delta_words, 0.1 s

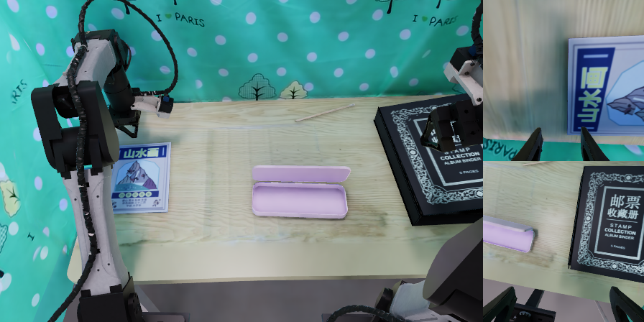R 330 438 378, -10 90 43, 98 2 19, 92. L -294 640 604, 0 100 2, 5 2 -100, 40. Camera 700, -3 79 61, 100 4 0

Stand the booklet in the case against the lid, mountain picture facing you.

R right 0 open 1 L right 1 down 4 near 6 tipnear 2 open 1
